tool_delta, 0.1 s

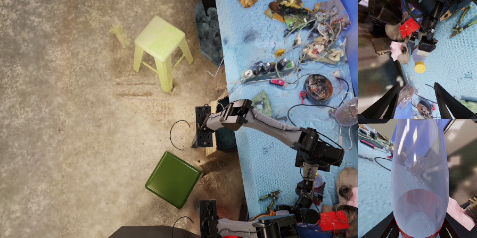R 617 1198 -15, 60 8 80, 69 -56 -46, 60. L 537 1046 45, 47 82 -32, -81 55 20, 70. Camera 1290, 0 97 22, 100 0 0

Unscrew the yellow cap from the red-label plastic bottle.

R500500500500500500493 L503504527498500501501
